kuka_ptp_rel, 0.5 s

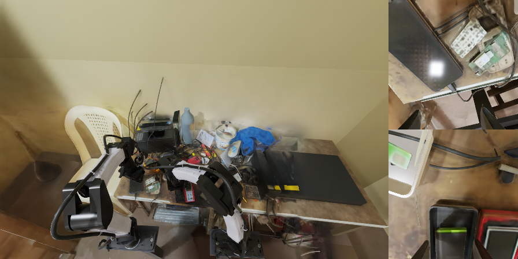R joints 52 111 73 -46 6 36, 241 53 32, 15 3 -99, 27 -96 1, 41. L joints 8 85 62 -69 0 29, 240 266 110, -1 0 -100, -35 -94 0, 58. Camera -109 -62 845, 69 5 -72, 5 -100 -2

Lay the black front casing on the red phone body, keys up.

R: PTP_REL {A1 -3.53, A2 -7.92, A3 -0.29, A4 -9.95, A5 -2.92, A6 -14.43}
R: GRIP(53.7)
L: GRIP(58.0)
